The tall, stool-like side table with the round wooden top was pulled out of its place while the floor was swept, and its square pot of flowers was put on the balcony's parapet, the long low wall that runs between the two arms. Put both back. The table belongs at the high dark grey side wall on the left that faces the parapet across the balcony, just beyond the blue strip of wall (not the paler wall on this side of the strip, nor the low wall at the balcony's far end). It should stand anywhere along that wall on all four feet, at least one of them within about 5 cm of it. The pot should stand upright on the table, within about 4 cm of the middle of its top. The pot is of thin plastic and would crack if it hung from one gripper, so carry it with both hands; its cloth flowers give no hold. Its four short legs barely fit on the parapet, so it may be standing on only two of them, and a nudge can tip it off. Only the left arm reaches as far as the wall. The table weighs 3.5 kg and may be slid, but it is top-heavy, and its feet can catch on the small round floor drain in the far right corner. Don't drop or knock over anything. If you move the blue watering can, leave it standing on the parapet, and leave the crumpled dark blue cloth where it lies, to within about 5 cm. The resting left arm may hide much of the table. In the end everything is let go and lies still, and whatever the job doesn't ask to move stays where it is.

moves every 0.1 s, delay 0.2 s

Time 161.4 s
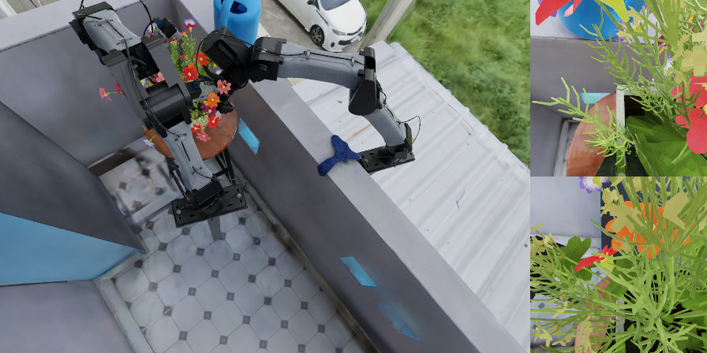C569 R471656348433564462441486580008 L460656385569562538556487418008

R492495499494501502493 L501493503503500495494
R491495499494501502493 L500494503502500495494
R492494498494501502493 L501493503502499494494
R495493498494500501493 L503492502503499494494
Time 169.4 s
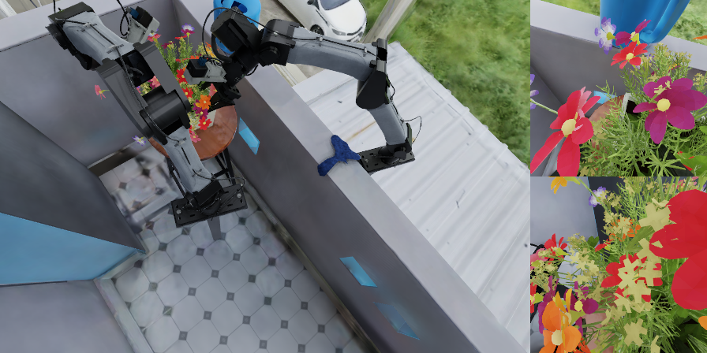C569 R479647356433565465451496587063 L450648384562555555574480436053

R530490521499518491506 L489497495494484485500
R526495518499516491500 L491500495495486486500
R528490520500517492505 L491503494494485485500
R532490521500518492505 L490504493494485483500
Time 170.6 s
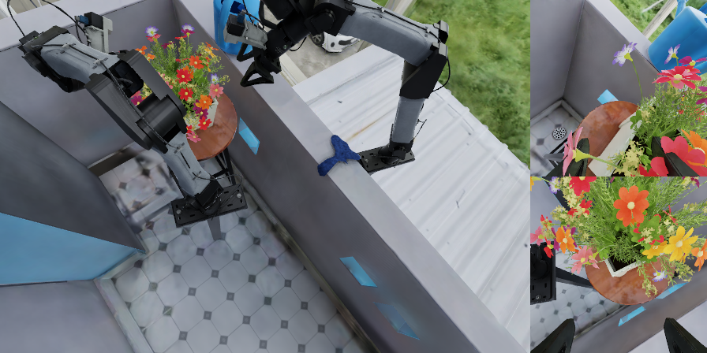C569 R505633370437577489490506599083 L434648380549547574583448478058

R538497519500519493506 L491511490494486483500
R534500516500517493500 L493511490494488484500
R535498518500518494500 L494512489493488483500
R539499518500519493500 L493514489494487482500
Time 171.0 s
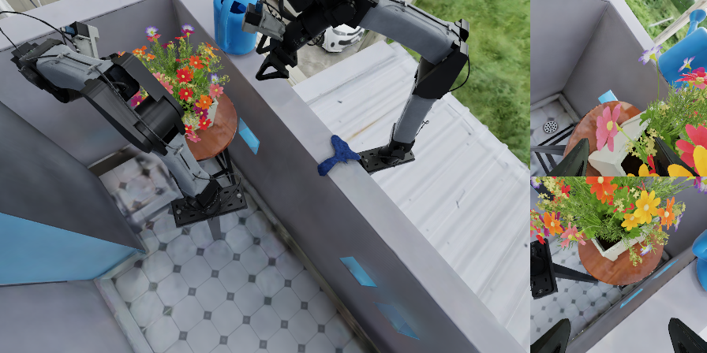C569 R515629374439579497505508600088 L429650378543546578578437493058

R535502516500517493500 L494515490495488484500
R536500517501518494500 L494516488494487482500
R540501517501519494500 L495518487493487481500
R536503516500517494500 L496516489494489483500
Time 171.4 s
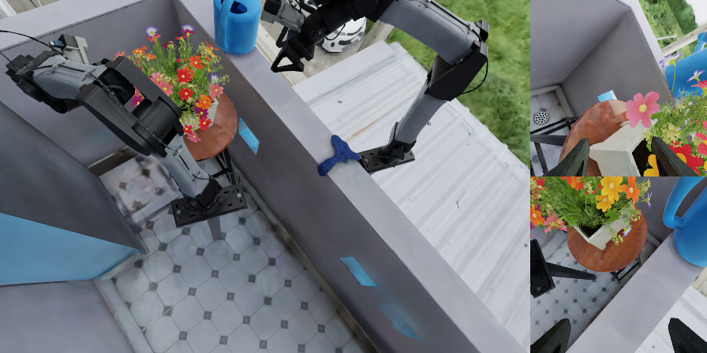C569 R526626378443582506522509597088 L424653374538545581568427508058

R538501517501518494500 L496519488494488483505
R541502516501519494500 L496523487493487482505
R536505514501517494500 L499522487494489483500
R538503515501518494500 L500523486493488482500
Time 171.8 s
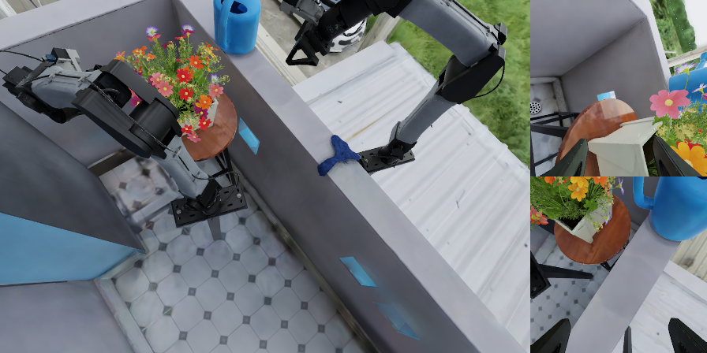C569 R538624382447584513537508592088 L421657371533545583556420521062

R541504515501519494500 L500527485492487481500
R537506514501517494500 L501525486493489483500
R538504514501518494500 L502528485492488482500
R542505514501519494500 L502532483491487482500
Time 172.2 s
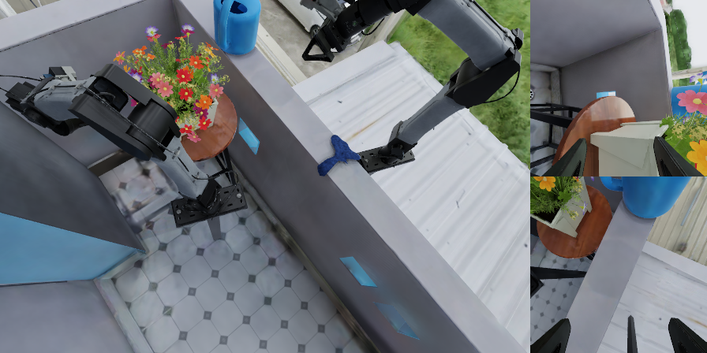C569 R549622385452586520551508586088 L419662367529545585542415531062

R536507513501517494500 L504531484491489483500
R539505513502517494500 L506532483491488482500
R542506513501519493500 L506535483491487482500
R537507512501517494500 L508533484491489482500
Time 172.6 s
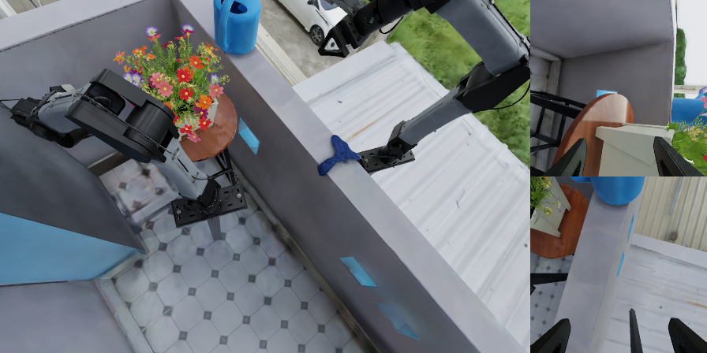C569 R559620387457587526562507578088 L418667363525546585529413539062

R538506512502518494500 L509534483490488481500
R542507511502519493500 L509537482490487481500
R536508510502516493500 L510535484491489482500
R538507510502517494500 L512536483491488481500
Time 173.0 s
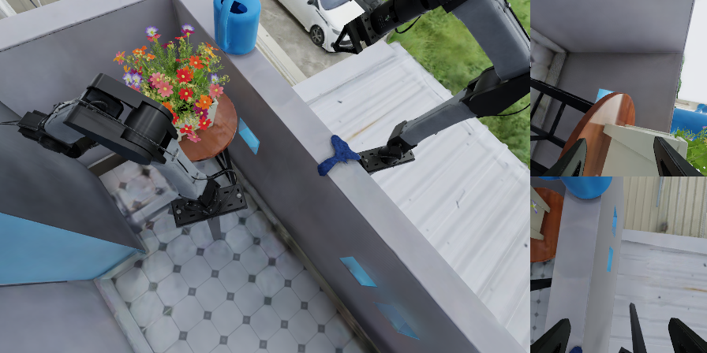C569 R572619389466588532575505566088 L418675358520549585510413548062

R542508509502519493500 L512539482491487480500
R536508508501517494500 L514537484491489481500
R522507507502511495500 L515539483490488479500
R512509506501507495500 L515542482490486478500
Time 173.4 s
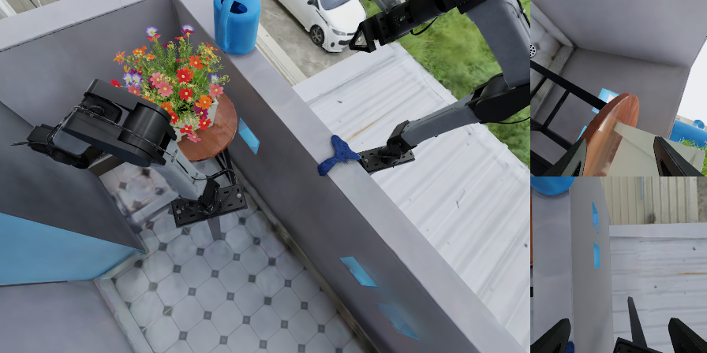C569 R582619390472589537583503555088 L418681354517551584494415553062

R508511505501504494500 L518547479489483475500
R507511505501504494500 L521548478489482473500
R507511505501504494500 L524547478489482472500
R507511504500503495500 L525546479489482472500
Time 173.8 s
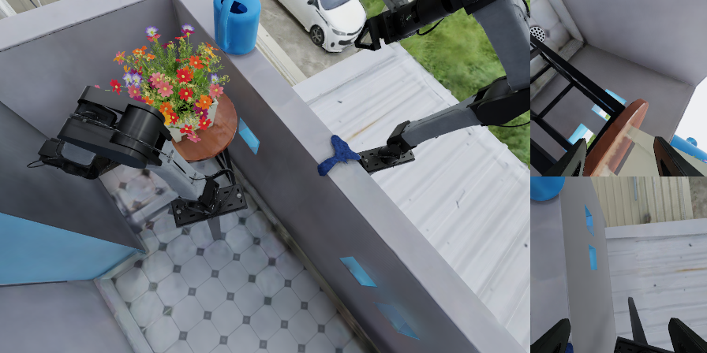C569 R583618391473588538585503553088 L420690349513555583473422556062

R505508504500503496500 L529545479488482473500
R503504503501502497500 L532544480488482473500
R501502502 L538543480488482472500
R500502501 L541543479488482471500
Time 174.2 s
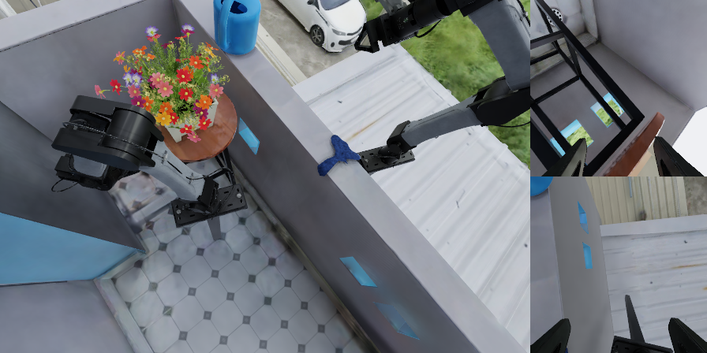C569 R585620392477589540586500550088 L424701344509559580449434555062

L546541480488482471500
L548539481488483472500
R499502499 L540528486491488478500
L541526488491488478500
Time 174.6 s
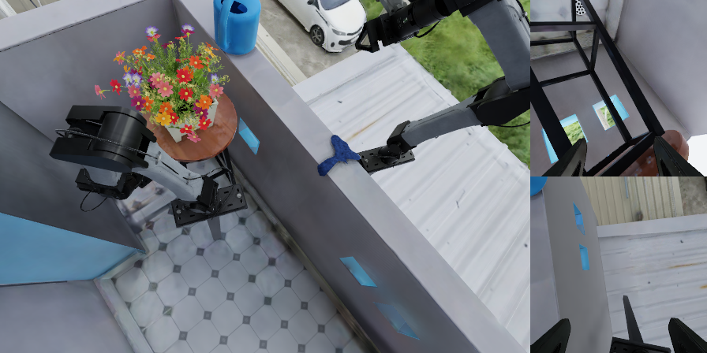C569 R585620392479589541587498549088 L433711339509564576427452549062

L540525489491488479500
L540523490491490479500
L540521492492490479500
L534519494492490481500
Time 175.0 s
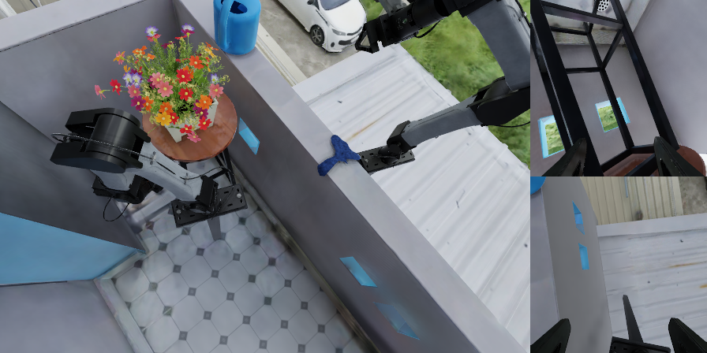C569 R585621392479589540587498549088 L441717336512567573416468543062

L536518495492491480500
L534515495493492482500
L530514498494494484500
L528514500495495484500
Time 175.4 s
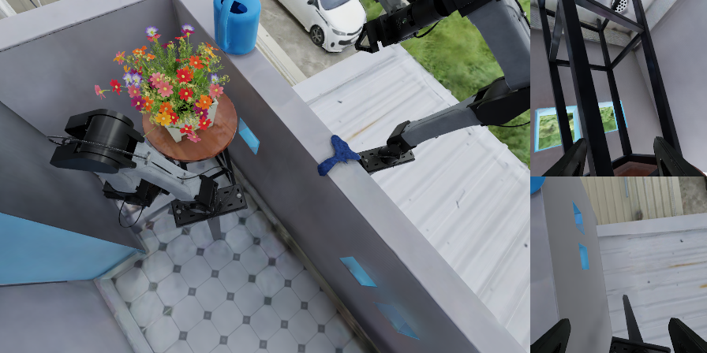C569 R585621392479589540587498549088 L446720335512569571408480535062

L527513501495495484500
L526513502495495485500
L525512502495495485500
L527512501495495485500
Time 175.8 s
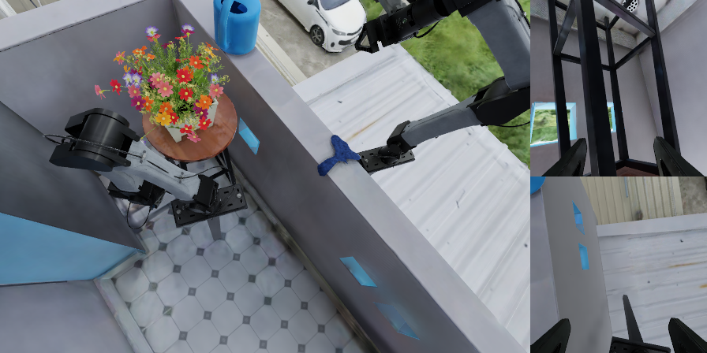C569 R585621392479589540587498549088 L447723336514569571405488530062

L526509499495497487500
L524507497496498489500
L522506496496499491500
L522506496496500492500
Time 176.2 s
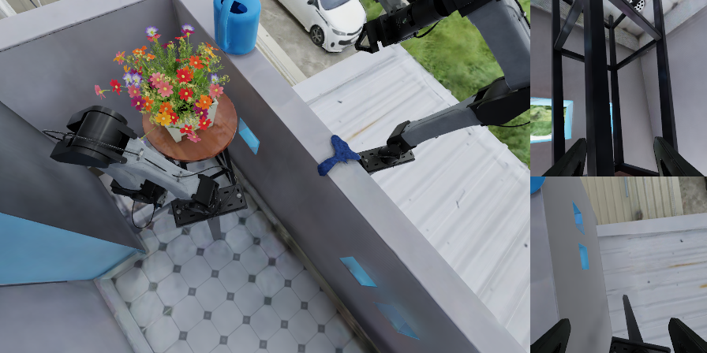C569 R585621392479589540587498549088 L448724337515569570404494527062

L522506496497501493500
L522506496497501493500
L517505496497501495500
L510503498498501497500
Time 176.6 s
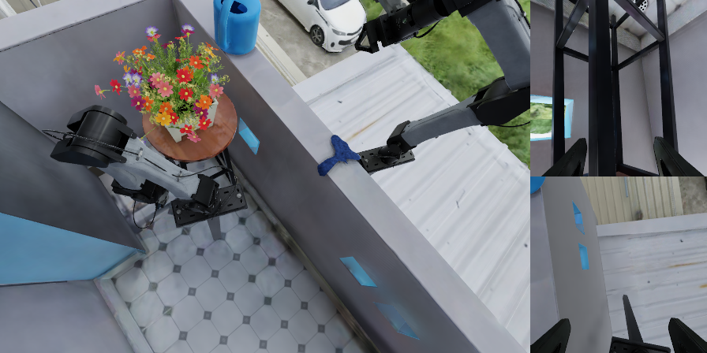C569 R585621392479589540587498549088 L452725337518570569404499527062

L504502499
hold
hold
hold
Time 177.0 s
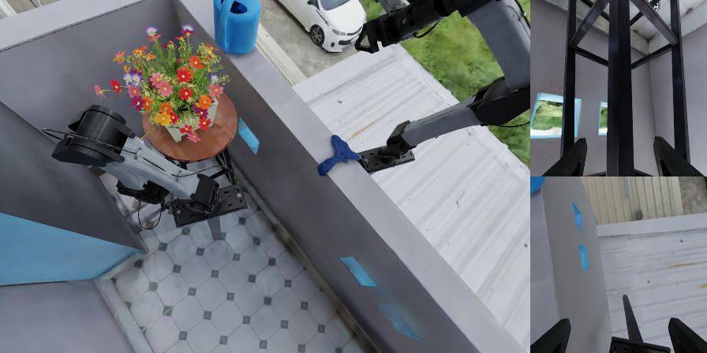C569 R585621392479589540587498549088 L454726336520570568404501527062

hold
L500506506500499501494
L500511511499498501494
L504513513498497498500
L506512510497496495500
L506509506498495495500
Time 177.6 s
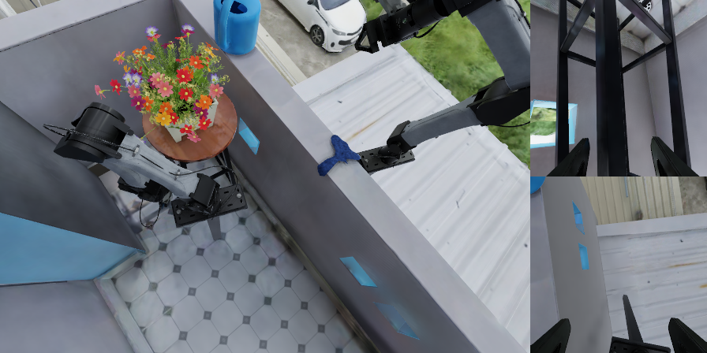C569 R585621392479589540587498549088 L452729340517571569404495528057

L505508504498496496488
L504507504498497496488
L505506505499498497494
L502506505
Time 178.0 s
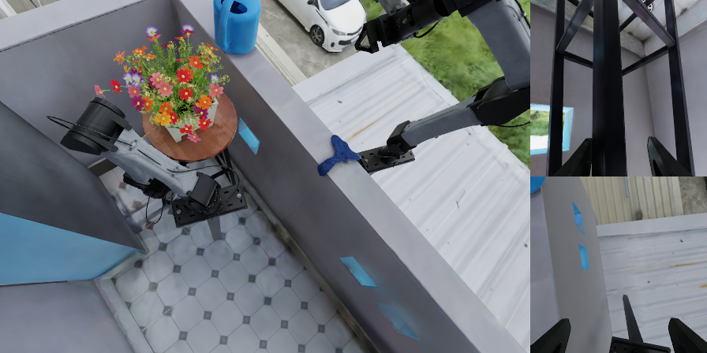C569 R585621392479589540587498549088 L454732342517572568404498526046

L502506505
L502505504
L500502503499499498460
L498501501499499499460
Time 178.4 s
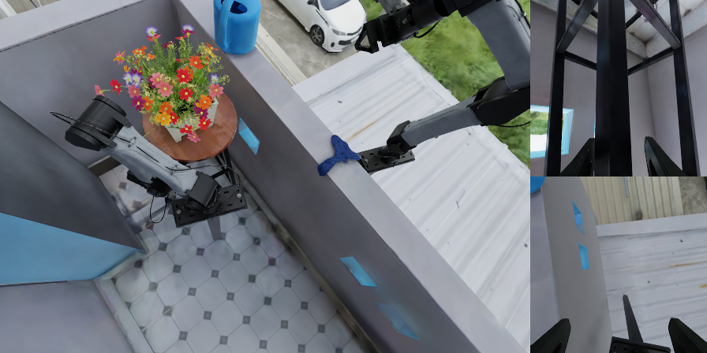C569 R585621392479589540587498549088 L455734344518572567403500526034

L495500501500499501478
L495500501500499501480
L495500501500499501480
L496500501500499501480
